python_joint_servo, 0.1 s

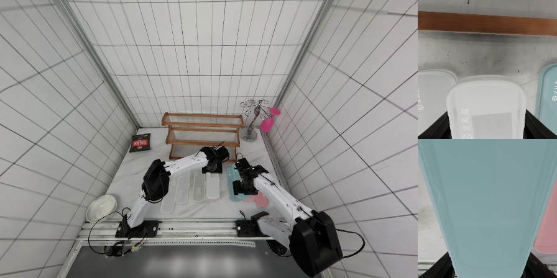R joints 19 69 42 -63 0 18, 163 -249 74, 1 0 -100, 0 -100 0, 72. L joints -55 132 114 -62 -8 -53, 298 -83 67, 20 -6 -98, -3 -100 5, 72. Camera -55 -59 791, 65 0 -76, 0 -100 0
right.servo_j([0.336, 1.200, 0.741, -1.103, -0.008, 0.322])
right.gripper.move(0.072)
left.servo_j([-0.968, 2.307, 1.988, -1.090, -0.137, -0.933])
left.gripper.move(0.072)

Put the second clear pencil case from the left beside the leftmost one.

right.gripper.move(0.031)
left.servo_j([-0.983, 2.396, 2.128, -1.196, -0.165, -0.973])
left.gripper.move(0.032)
